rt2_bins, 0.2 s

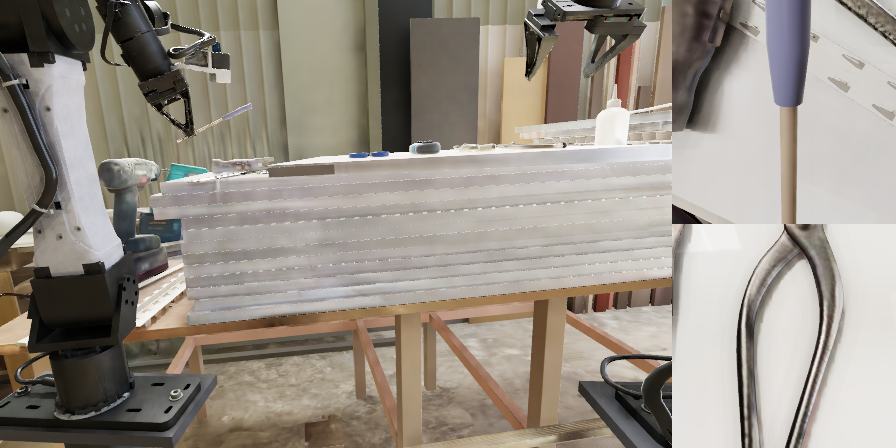R 280 -258 352, 61 9 -79, 14 -99 -1, 82. L 289 325 304, 38 -22 -90, -82 -53 -22, 3. Camera -305 11 253, 97 12 -20, 11 -99 -5

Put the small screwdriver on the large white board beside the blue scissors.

0 128 128 128 128 128 128 27 135 115 129 138 126 101 255
